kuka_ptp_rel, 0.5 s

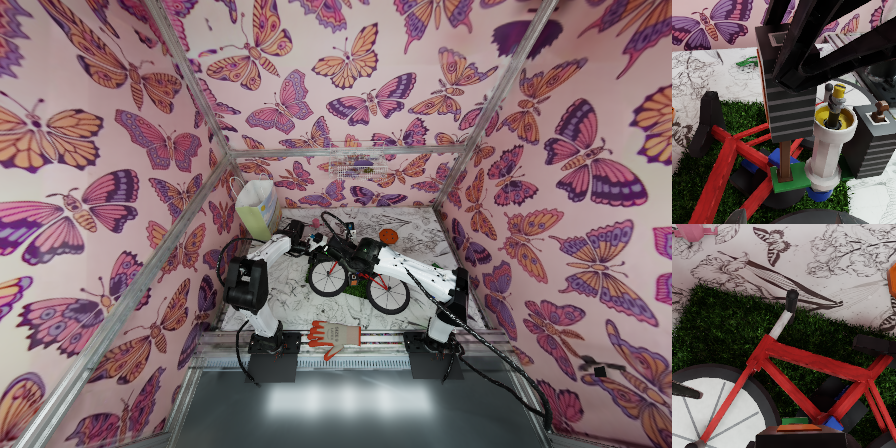R joints 63 102 101 -67 37 51, 275 3 247, 67 0 -74, 5 -100 5, 36. L joints -12 100 68 -48 75 78, 285 79 199, -14 -96 -25, -99 15 0, 41. Camera -116 49 883, 64 1 -77, 0 -100 -2

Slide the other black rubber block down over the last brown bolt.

R: PTP_REL {A1 -0.02, A2 -1.04, A3 -4.06, A4 2.98, A5 0.16, A6 -0.18}
R: GRIP(0.0)
L: GRIP(39.9)
